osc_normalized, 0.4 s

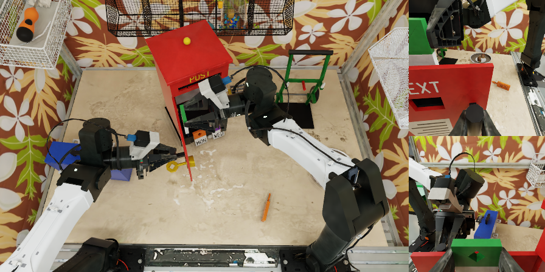R 320 63 324, -24 97 0, 97 24 0, 46. L 246 104 256, 17 -96 -21, -99 -17 0, 16. Camera -5 10 855, 45 2 -89, 1 -100 -2

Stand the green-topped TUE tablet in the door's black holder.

[-0.017, 0.016, -0.012, 0.011, -0.006, 0.008, 0.12, 0.000, 0.000, 0.000, 0.000, 0.000, 0.000, 0.97]
